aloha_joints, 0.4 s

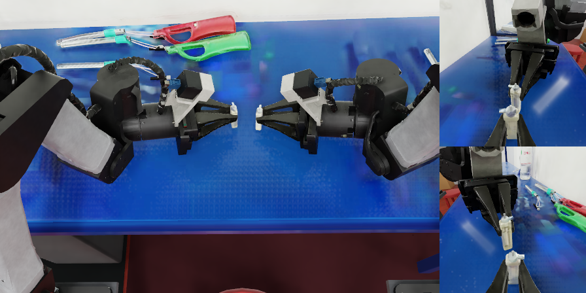R joints 24 120 33 67 -55 -14, 298 -29 44, 17 97 -20, 98 -18 -3, 13. L joints -24 116 32 65 54 15, 296 29 57, 17 -97 -19, -98 -18 2, 13. Camera -32 15 702, 39 4 -92, 0 -100 -5
[-0.417, 2.031, 0.564, 1.132, 0.947, 0.259, 0.14, 0.415, 2.086, 0.573, 1.172, -0.953, -0.248, 0.14]

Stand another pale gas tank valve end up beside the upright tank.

[-0.416, 2.111, 0.569, 1.204, 0.946, 0.257, 0.00, 0.410, 2.150, 0.575, 1.285, -0.962, -0.255, 0.00]
